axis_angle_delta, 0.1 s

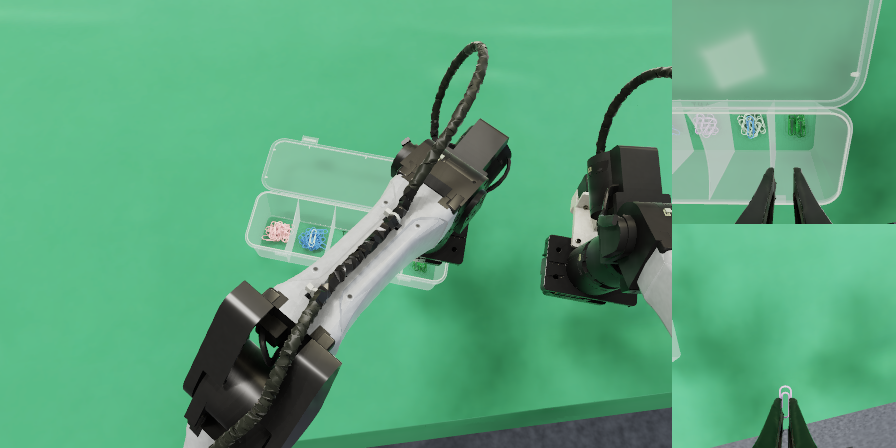R 253 -278 108, 15 -6 -99, -31 -95 0, 7. L 331 -107 82, 14 -4 -99, -32 -95 -1, 16. Camera 63 33 797, 40 -5 -91, -12 -99 0

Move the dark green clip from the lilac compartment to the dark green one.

right position: 0.0 0.0 0.0; rotation: 0.13 0.99 0.10 0.1; gripper: 0.0
left position: 0.1 2.0 1.6; rotation: -0.53 -0.43 -0.73 0.6; gripper: 1.5
